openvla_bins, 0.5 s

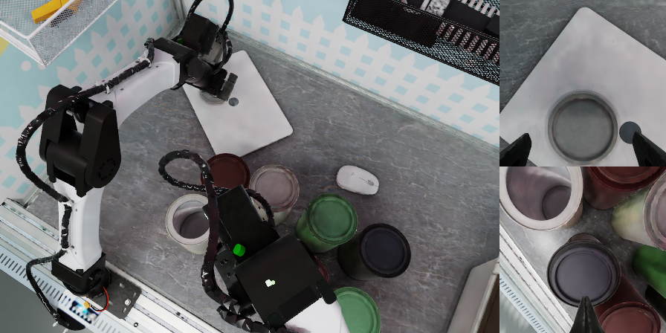R -7 151 549, -14 18 97, 86 -47 21, 0. L -95 -223 842, 20 -8 98, 89 42 -15, 99. Camera 762, 2 -37 -93

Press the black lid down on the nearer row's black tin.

133 148 148 126 129 125 0 127 128 128 128 128 128 255
